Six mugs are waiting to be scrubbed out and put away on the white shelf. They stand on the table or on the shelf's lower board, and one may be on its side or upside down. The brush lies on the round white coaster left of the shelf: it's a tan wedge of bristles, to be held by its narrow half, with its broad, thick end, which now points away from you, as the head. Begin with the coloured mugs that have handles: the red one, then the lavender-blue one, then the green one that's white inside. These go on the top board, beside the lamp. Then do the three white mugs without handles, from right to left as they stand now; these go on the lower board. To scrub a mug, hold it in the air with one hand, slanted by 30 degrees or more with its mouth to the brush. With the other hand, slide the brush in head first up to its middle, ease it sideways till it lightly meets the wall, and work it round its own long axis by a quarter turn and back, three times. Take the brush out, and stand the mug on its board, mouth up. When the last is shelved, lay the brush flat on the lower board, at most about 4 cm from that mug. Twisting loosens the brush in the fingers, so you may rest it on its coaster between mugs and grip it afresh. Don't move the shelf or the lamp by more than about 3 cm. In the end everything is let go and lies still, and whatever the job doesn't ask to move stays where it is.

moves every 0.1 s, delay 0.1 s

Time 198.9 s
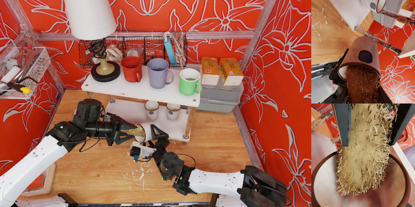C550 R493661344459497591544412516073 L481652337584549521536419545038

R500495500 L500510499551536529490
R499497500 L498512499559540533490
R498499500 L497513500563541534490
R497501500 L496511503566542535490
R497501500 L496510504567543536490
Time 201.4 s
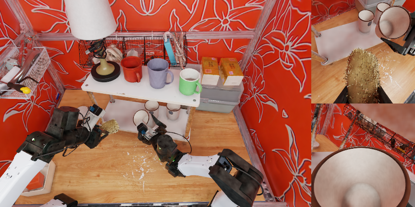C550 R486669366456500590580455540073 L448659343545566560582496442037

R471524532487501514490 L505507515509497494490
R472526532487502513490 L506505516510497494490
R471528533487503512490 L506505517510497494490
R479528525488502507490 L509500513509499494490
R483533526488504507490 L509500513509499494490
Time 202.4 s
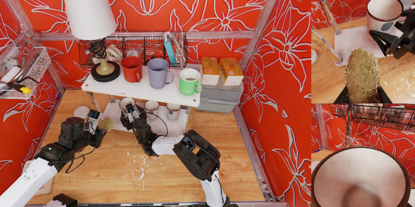C550 R467677386460506591591490541073 L441671354530557577592503461037

R497553524485507508490 L509511517509498494490
R500554517487505504490 L508516519509497494490
R503549508491504500490 L510511521511496493490
R504542504494502498490 L510509521512497493490
R504533503496502498490 L512505519512498493490
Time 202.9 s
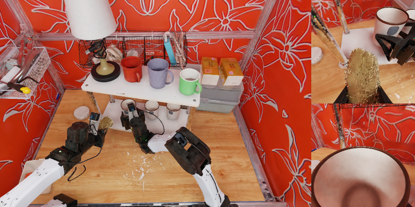C550 R466689391463513592593501537073 L438684361519551584597505475037

R504527502497502498490 L514499516512500493490
R504523502498501498490 L515496513511501493490
R504522502498501498490 L517495510509503493490
R504524502498501498490 L518496508508504494490
R504526502497501497490 L519498506506505494490
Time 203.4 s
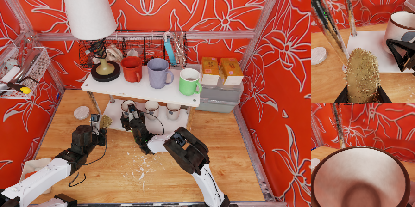C550 R466690391463512592593502537073 L436686366514544589598504482037

R504527502497501497490 L519500505505505495490
R504526502497501497490 L518501504505505495490
R504525501497501497490 L519501503505506495490
R504525501497501497490 L519499501504507496490
R505524501497501497490 L520496500503508496490
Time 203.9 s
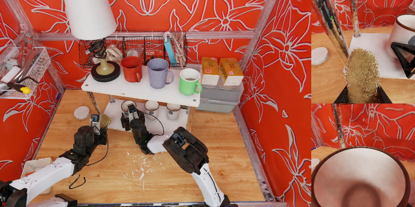C550 R466691391463512592593502537073 L435689368511542590599504486037

R505523501497501497490 L520494499503508496490
R504516500497501497490 L520495498502508496490
R503508499 L520496498502508496490
R502506499 L520496498502509496490
R502506499 L519497498501508497490
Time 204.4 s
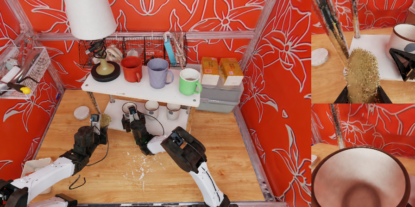C550 R466695392464514592593502536073 L436687368512539591599503486037

R502506499 L515500498500507498490
R502506499 L510501498500505499490
R502506499 L504501499
R502505499
R502505499
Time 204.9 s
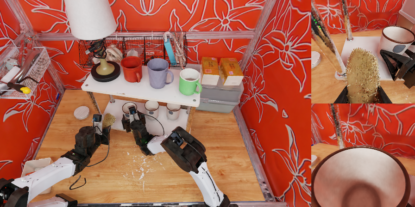C550 R466695392464514592593502536073 L440687368519538590598500480037

R502505499
R502505499
R502505499
R502505499499500498521
R502505499499500498521
R501504500499500499515
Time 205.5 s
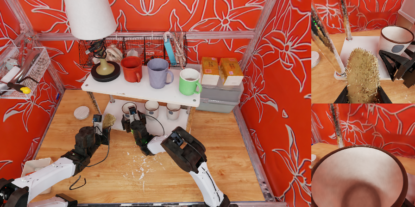C550 R467697391465516592593501536093 L440687368519538590598500479037

R498497501
R496494501
R496494501
R498493496 L504501514500495501490
R500492491 L508503529500490502490
R502492487 L510502539501487503490
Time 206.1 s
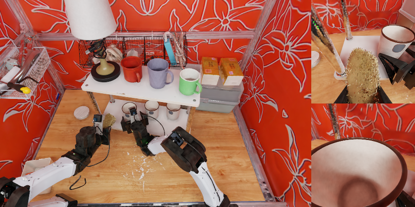C550 R468698391465518592594500535093 L441691370516542589598503481037

R503490483 L509491547505489501490
R503485482502500503500 L506483549508492498490
R501482481503500503500 L506483548508495497490
R501482477503499503500 L506491538505502495490
R503483475503499503500 L504498529504509494490
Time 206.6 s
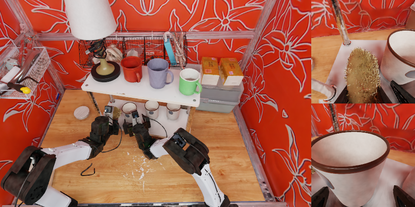C550 R471698386466519592594499535093 L446692386510540591599505487036

R506485472503500503500 L504507517503509495490
R506484472503500504500 L506513511503507496490
R503485479503500504500 L509509506503505497490
R503484482503500504500 L505510502502503498490
R503485483503501503500 L504508501
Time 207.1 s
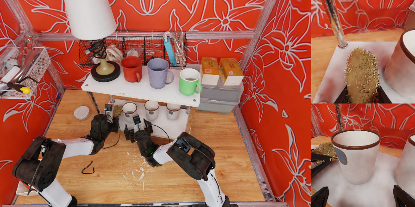C550 R474696377466518592594499535093 L446697390517538591598501481036

R504487481502501503500 L502509500
R502488484502500503500 L502508500
R503490492502501503500 L502506500
R506491498502502503500 L502503501
R507492500502502502500 L501503500
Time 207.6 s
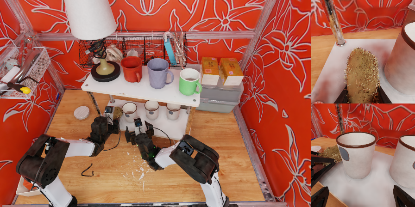C550 R476695374467518593594499534093 L446699389518537591598501481036

R508492500502503502500 L501505500
R508491501502503502500 L501506499
R509491503502503503500 L501506500
R508491502502502503500 L500506500
R506492501501502502500 L501505500
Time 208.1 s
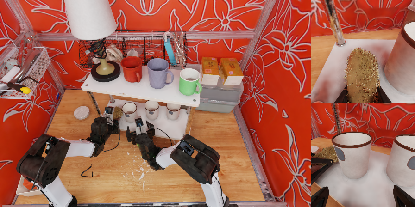C550 R478695374469518594595499531093 L446700389518537591598500481036

R503492499 L501505500
R502492499 L501505500
R501493499 L501505500
R501494499 L501504499
R501495499 L501504499
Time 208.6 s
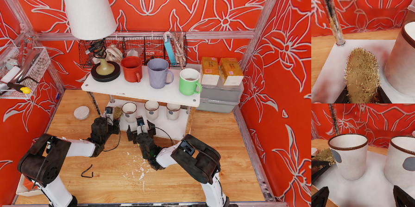C550 R478693374470516594595501530093 L446700389518536591598500480036

R501497499 L500504499
R501500499 L500504499
R500502499 L500504499
R500502499 L500503499
L500503499
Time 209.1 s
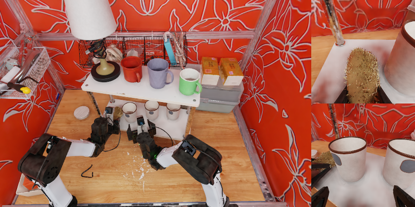C550 R479692374470516594595501530093 L447700389519536591598500480036

L500503499
L500503499
L500503499
L500503499
L500503499
L500502499
L499502499
L499502499
L499502499
L500502499499500500517
L500502499499500500517
L500500500500500500512
L500495502
L500492503503499499500
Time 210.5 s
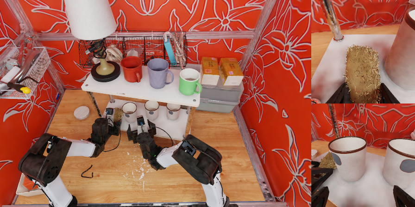C550 R479692374470516594595501530093 L446703388519540590598501479052

L500492503503499499500
L498485491503499499500
L495478480503499499500
L492469468503499499500
L492461463504499499500
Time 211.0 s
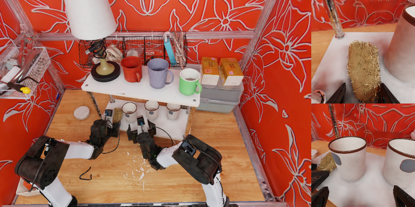C550 R479692374470516594595501530093 L445698382519538590598500479052

L491462459502499499516
L489468454500499500516
L487470451498498501535
L487471450496498501527
L489485466495497502514
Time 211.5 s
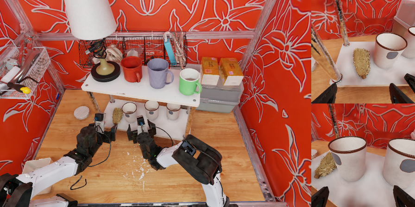C550 R479692374470516594595501530093 L443681366522531592597499477093

L491502481493497503500
L493515493492497504500
L495513496494497503500
L497503498498498501500
L497497499
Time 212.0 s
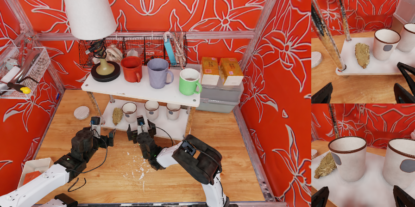C550 R479692374470516594595501530093 L441682361520538590598501478093

L498496499
L499495500
L500495500
L500497500
L501497501
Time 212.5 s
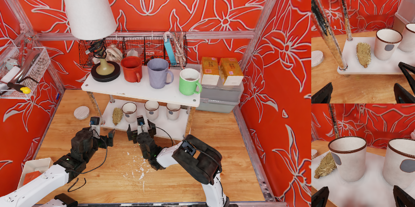C550 R479692374470516594595501530093 L440682361519538591598501480093

L500498501
L500498501
L501498501
L501498501
L500498501
L501498501
L501498501
L500498501
hold
hold
L501498501
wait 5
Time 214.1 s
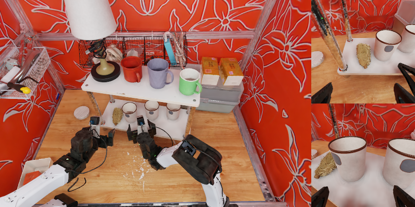C550 R479692374470516594595501530093 L440681361519537591598501480093

hold
hold
hold
hold
hold
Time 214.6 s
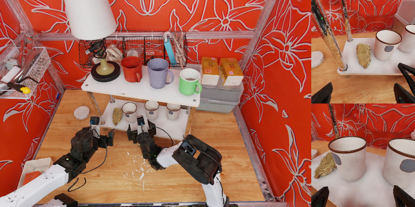C550 R479692374470516594595501530093 L440681361519537591598501480093

done
